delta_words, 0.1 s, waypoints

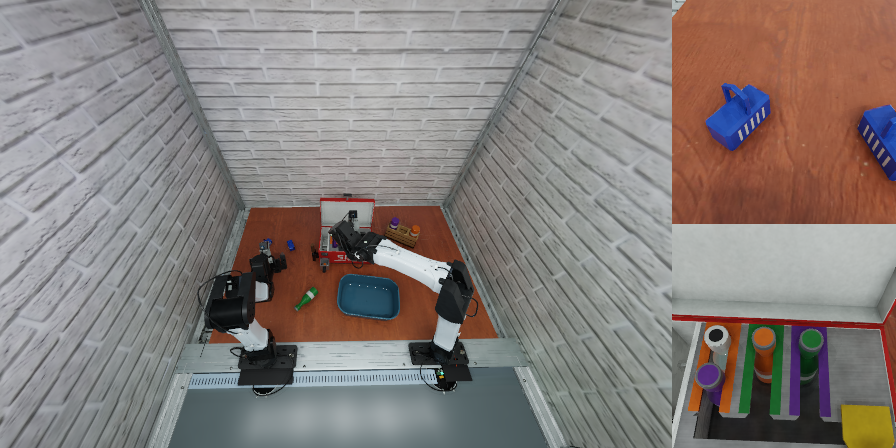R 63 691 501, 1 64 77, 100 -2 0, 50. L -289 842 501, -14 44 89, 99 1 15, 94. Camera 906, 0 77 63, 100 0 0

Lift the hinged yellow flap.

R right 11 down 17 near 37 tipnear 6 cw 1 tipleft 1 L right 0
